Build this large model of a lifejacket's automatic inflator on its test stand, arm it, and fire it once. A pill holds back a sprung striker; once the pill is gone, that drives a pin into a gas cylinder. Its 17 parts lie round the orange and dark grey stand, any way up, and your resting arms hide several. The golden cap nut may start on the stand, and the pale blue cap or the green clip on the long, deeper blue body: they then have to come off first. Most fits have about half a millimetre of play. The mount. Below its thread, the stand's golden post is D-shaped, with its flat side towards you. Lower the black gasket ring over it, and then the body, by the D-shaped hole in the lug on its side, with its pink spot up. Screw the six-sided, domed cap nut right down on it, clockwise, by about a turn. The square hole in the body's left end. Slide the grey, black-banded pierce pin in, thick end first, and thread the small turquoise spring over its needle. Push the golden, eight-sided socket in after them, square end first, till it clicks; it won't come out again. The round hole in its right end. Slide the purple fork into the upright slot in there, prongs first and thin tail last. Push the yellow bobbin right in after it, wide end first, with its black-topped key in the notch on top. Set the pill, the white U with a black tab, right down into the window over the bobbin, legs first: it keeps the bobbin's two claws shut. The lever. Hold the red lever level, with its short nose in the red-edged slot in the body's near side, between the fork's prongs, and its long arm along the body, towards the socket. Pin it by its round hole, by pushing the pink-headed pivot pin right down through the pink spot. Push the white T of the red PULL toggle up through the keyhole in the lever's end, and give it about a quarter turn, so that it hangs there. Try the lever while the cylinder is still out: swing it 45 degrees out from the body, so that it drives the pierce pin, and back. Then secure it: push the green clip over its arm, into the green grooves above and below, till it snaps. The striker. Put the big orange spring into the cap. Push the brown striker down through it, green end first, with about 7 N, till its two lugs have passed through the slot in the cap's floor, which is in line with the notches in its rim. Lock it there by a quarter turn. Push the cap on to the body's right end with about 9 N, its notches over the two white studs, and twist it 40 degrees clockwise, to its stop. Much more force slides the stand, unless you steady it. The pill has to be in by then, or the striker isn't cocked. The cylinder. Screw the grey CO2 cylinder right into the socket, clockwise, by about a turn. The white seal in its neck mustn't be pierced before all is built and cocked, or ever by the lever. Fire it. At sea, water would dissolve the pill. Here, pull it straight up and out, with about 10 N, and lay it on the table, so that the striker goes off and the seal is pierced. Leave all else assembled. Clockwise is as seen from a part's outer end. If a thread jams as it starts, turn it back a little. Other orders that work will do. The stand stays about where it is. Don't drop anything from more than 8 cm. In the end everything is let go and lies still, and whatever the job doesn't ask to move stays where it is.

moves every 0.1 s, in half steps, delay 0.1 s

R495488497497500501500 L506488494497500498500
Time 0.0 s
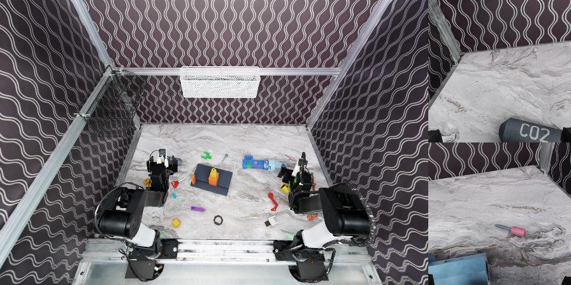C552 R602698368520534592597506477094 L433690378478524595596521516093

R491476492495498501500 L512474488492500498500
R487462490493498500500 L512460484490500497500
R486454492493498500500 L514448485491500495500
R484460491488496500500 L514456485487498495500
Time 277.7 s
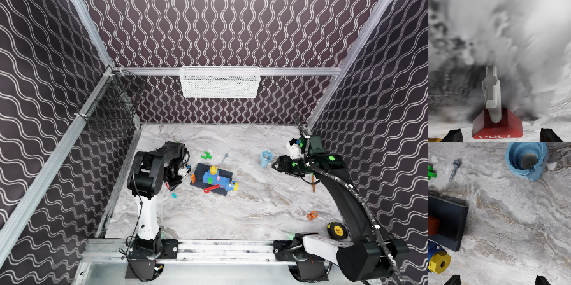C552 R572667350466585540592539495055 L439718350466590472563499422061

L496514500
L496512500
L496512500
L496510500
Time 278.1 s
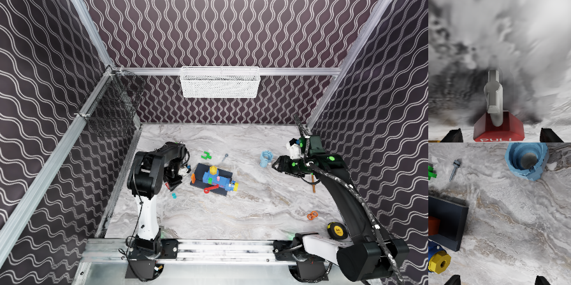C552 R572667350466585540592539495055 L439719350466590472562499422061

L497508501
L500504500
hold
hold
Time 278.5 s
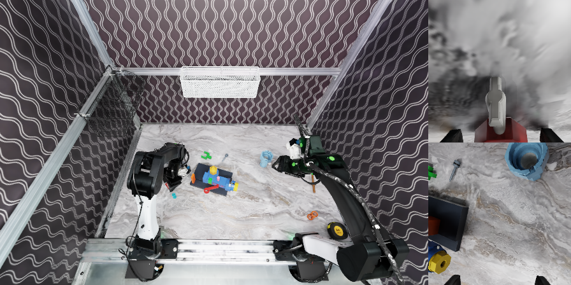C552 R572667350466585540592539495055 L438720351467590472562499421061

hold
L500500500499498502460
L500500500499498502460
L500500500499498502460
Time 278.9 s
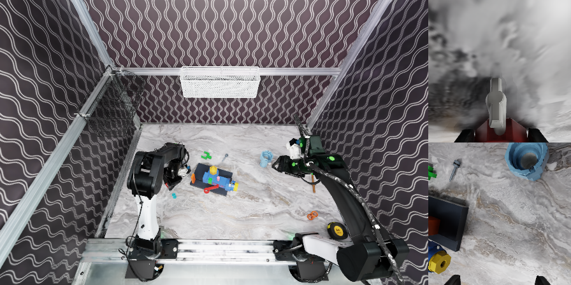C552 R572667350466585540592539495055 L438720351466590472562499421037

L500500500500498500464
L500498500500498500464
L500498500500500500464
L499462495
L497426489
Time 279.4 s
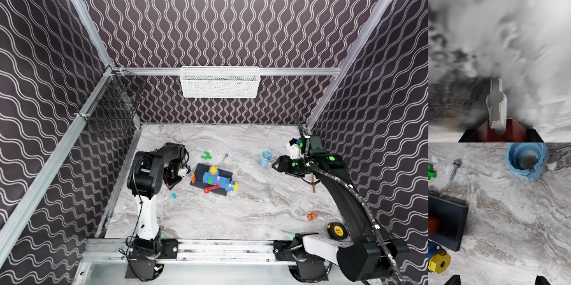C552 R572667350466585540592539495055 L438720350466590472562499421037

L496390472504504489490
L497364459510506478490
L504368449515512467490
L515396439511516458490
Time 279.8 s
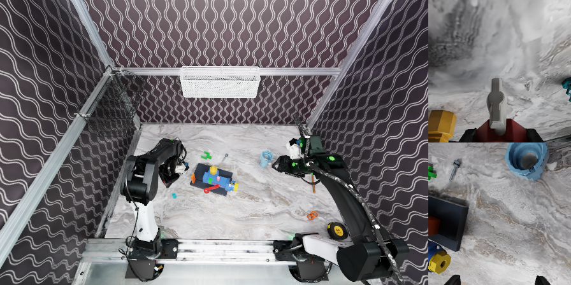C552 R572667350466585540592539495055 L437703348472593478561500421037

L528432440508522451490
L538452448509524449490
L545462459513526447490
L550466467516526445490
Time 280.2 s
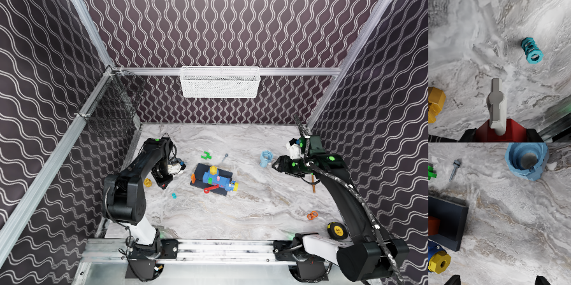C552 R572667350466585540592539495055 L439695340489598484554492416037

L554470471519526444490
L555474477522526443490
L558478483526526441490
L561482492528524440490
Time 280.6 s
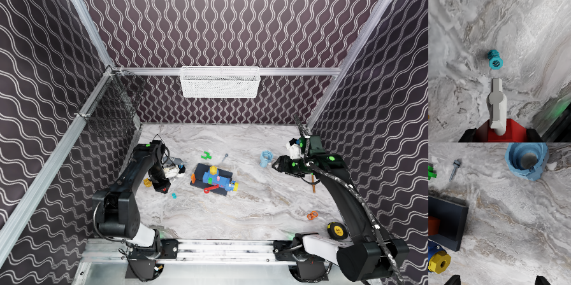C552 R572667350466585540592539495055 L444692334511599488543484411037

L563486495530524441490
L567486500531526439490
L570488504533526440490
L570490507534526439490
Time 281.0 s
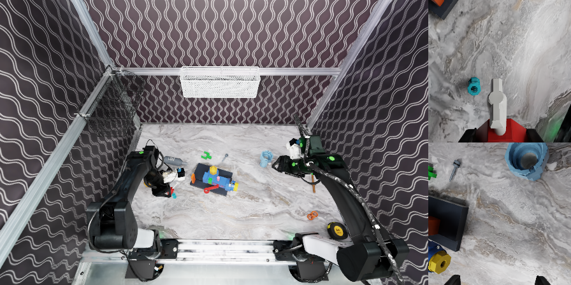C552 R572667350466585540592539495055 L449693331531595492533481407037

L570494507536524438490
L571496509536524438490
L574498513539522437490
L577500520539522437490
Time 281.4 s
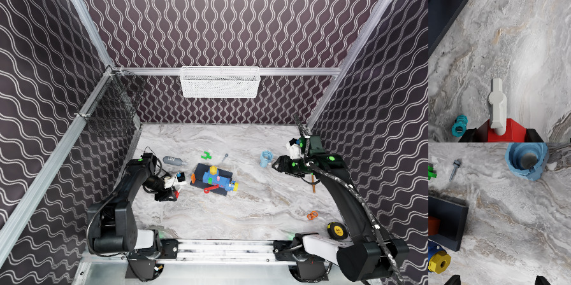C552 R572667350466585540592539495055 L457697328552585494520481404037

L577508522540522435490
L578514525538522434490
L578524529538522439490
L575526535540520440490
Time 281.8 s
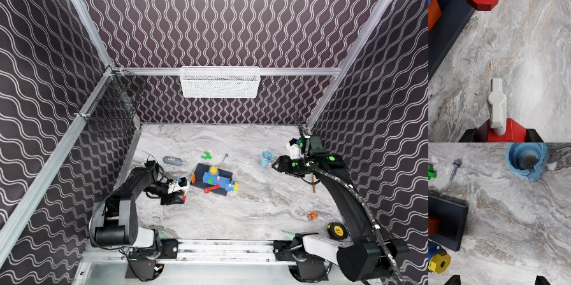C552 R572667350466585540592539495055 L466705328573569494506485401037

L569526541538516448490
L562526544536510454490
L547504539533506464490
L540500538530504469490
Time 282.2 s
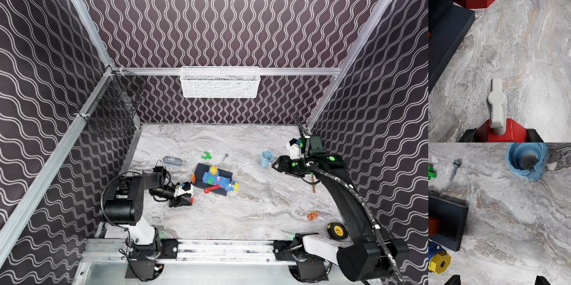C552 R572667350466585540592539495055 L474714330582557493498491400037

L539498537525504473490
L536498526519504476490
L536496519516502477490
L536490519515502479490
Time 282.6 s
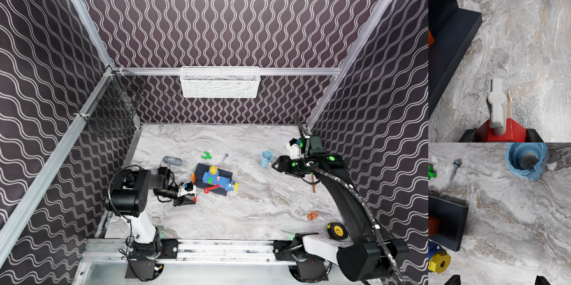C552 R572667350466585540592539495055 L477718333584554495497496400037

L532484517512502479490
L534480513511502481490
L533474510511502481490
L534474506510502483490
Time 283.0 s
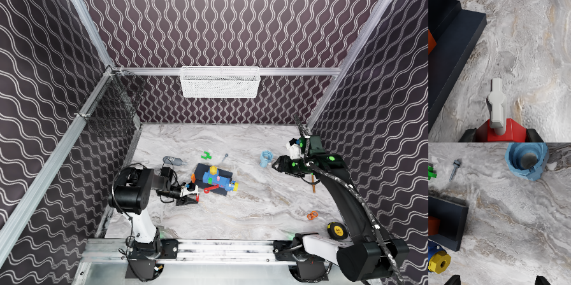C552 R572667350466585540592539495055 L480719335585553497497499400037

L527474505510502483490
L527474505509502484490
L527474505509502484490
L530474504508504486490
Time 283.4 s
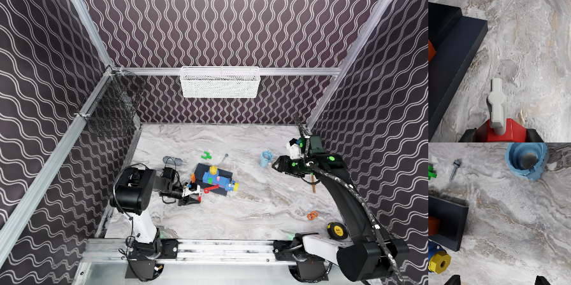C552 R572667350466585540592539495055 L482719335586551497497498400037

L524474503508502486490
L517476503510502487490
L513476505510502487490
L511476504511504490490
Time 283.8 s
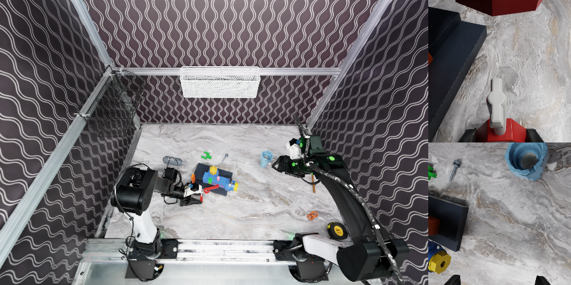C552 R572667350466585540592539495055 L484719334586551497498497400037

L511476504511504490490
L511476504511504490490
L511476504511504490490
L510478503509504489490
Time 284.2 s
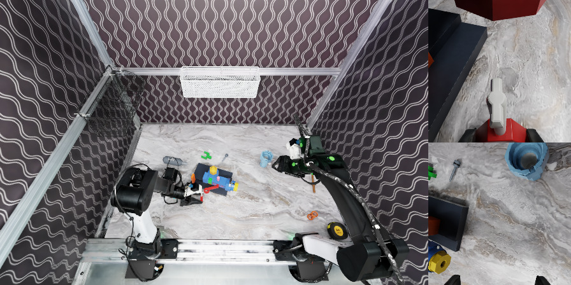C552 R572667350466585540592539495055 L485719335586550497498499400037

L506482501505502491490
L504488500503502495490
L501494498
hold
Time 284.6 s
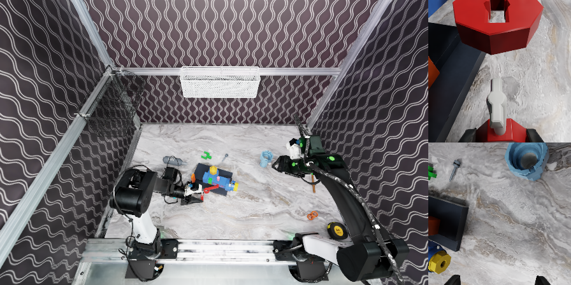C552 R572667350466585540592539495055 L486717335588547498497502400037

hold
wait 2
L504502500
L508500498
L513500498
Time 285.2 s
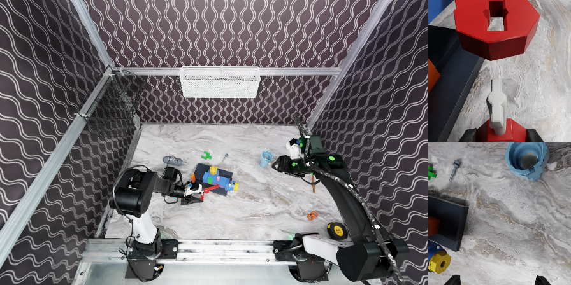C552 R572667350466585540592539495055 L486716335588547497496502400037

L513500501
L513498505
L514500508
L514500508502496501490
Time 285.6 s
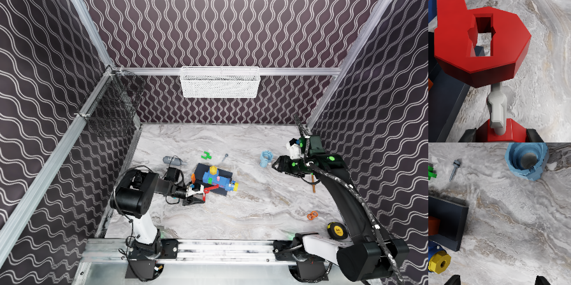C552 R572667350466585540592539495055 L488716334589546496495502400037

L514500508
L514500508
L515500511
L506496513503496502490
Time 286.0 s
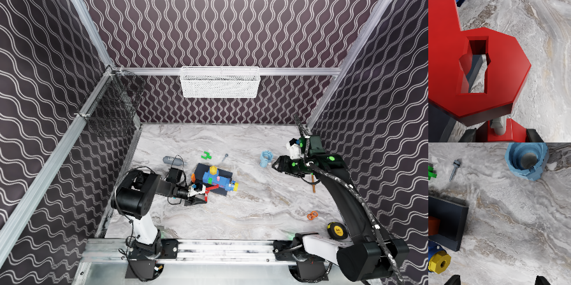C552 R572667350466585540592539495055 L491715333589545495494501400037

L501494514505496503490
L496494514505494503490
L496498514504494505490
L496502511502496504490
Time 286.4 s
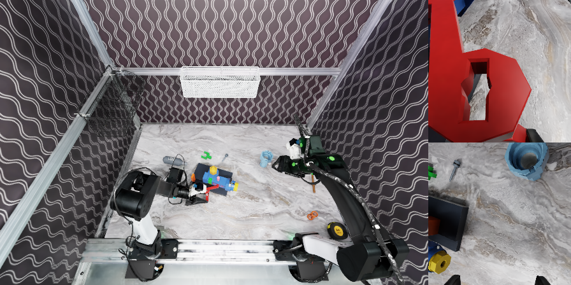C552 R572667350466585540592539495055 L492714334590544496494502400037

L496506511501496505490
L496506511501496505490
L497506510501496505490
L497506510501496505490
L497504510
L498502508
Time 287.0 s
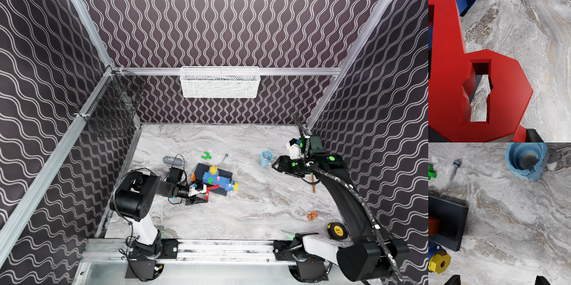C552 R572667350466585540592539495055 L492714334589546497495503400037

L499502506
L500500504
L501498503
L501498503
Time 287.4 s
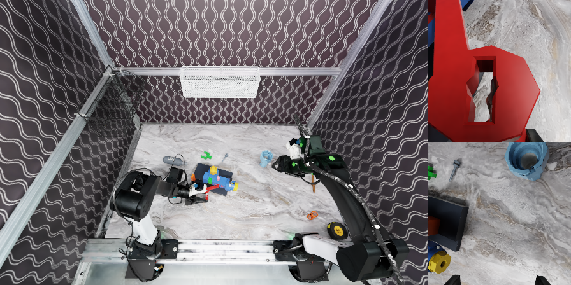C552 R572667350466585540592539495055 L491715335588547498496503400037

hold
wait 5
L499500502
L499500502498502499490
L499500502498504499490
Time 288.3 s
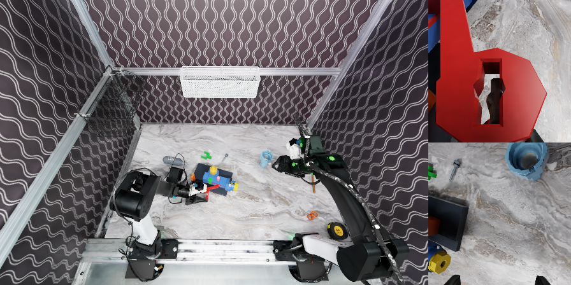C552 R572667350466585540592539495055 L491714335588547498496503400037

hold
L498504496
L497506494
L499506495
